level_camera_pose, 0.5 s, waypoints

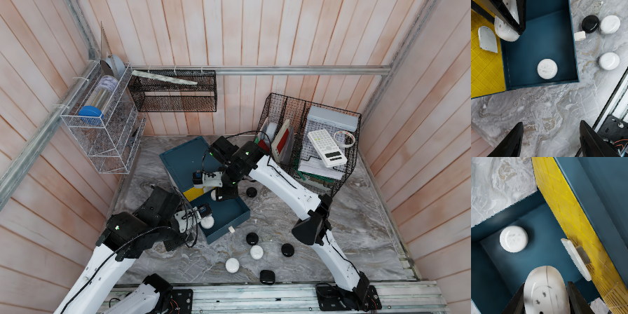R -59 700 403, -41 91 0, -5 -3 100, 41. L -147 658 268, 25 88 41, 43 28 -86, 58. Camera 888, 0 78 63, 100 0 0
R485675351459591500495497600041 L463664317525588541543528414058

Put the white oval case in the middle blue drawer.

R485677348461592497494501600036 L463664318525587543544529415057
